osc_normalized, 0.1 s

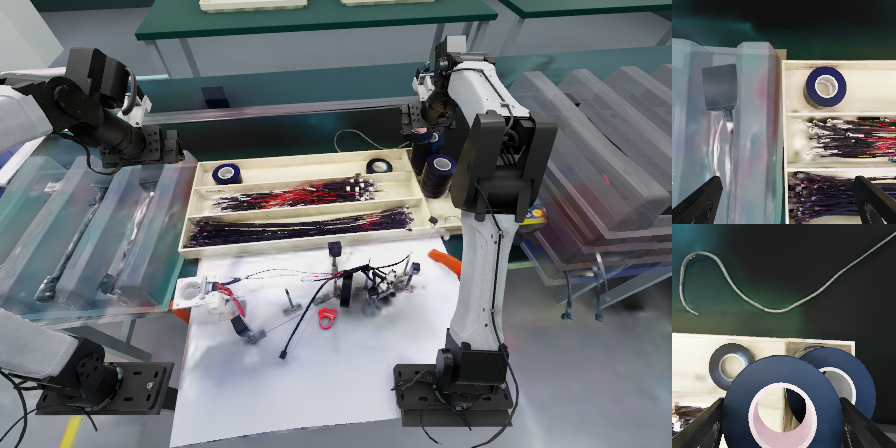R 577 -321 160, 51 8 -86, 14 -99 -1, 80. L 404 273 211, 52 5 -85, 10 -99 0, 94. Camera -72 -104 626, 59 0 -81, 0 -100 0

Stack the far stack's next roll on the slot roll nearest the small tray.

[0.009, 0.132, -0.066, 0.002, -0.002, 0.005, -0.45, 0.000, 0.000, 0.000, 0.000, 0.000, 0.000, -1.00]
